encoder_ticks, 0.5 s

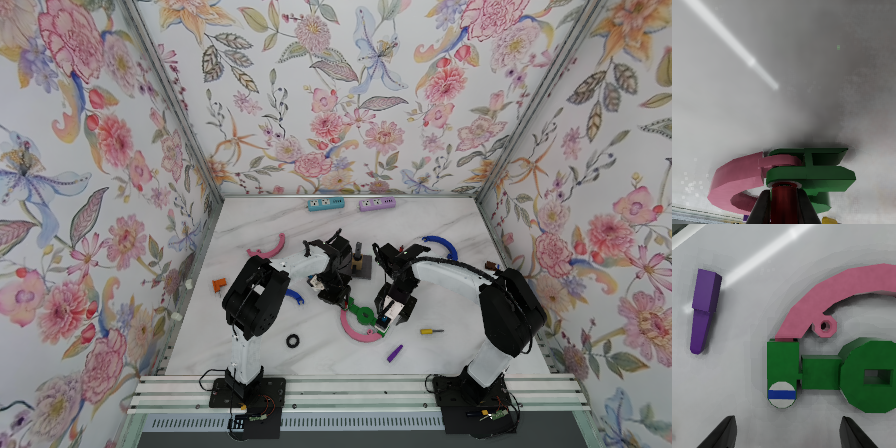R joints 37 100 67 -64 -19 -110, 190 -95 62, -28 19 -94, 57 82 0, 58. L joints -36 112 75 -53 25 -92, 242 39 37, -24 -34 -91, 83 -56 0, 13. Camera -128 70 892, 63 -1 -77, -1 -100 0
2464,3182,2813,1321,1832,797,58,1633,3325,2906,1443,2332,996,13

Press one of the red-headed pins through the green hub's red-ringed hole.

2464,3182,2813,1321,1832,797,59,1635,3326,2905,1445,2332,998,52
